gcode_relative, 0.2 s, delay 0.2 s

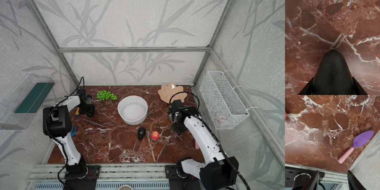R 200 -300 166, 13 -22 -97, 50 -83 26, 47. L 404 355 40, 19 -1 -98, 0 -100 1, 57. Camera -126 -63 886, 64 0 -76, 0 -100 0

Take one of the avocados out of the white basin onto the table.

T1 G91 G1 X0.0 Y0.0 Z0.0 A0.0 B0.0 C0.0 S46.2
T2 G91 G1 X0.0 Y0.0 Z0.0 A0.0 B0.0 C0.0 S50.3
